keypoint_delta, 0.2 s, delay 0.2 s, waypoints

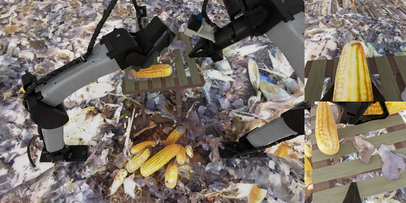R 129 416 367, -68 73 7, 12 2 99, 0. L -31 429 444, -1 51 86, 100 -4 4, 47. Camera 745, -1 91 42, 100 1 0

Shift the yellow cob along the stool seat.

R500500499499500502500500502 L500510500455502497547498501
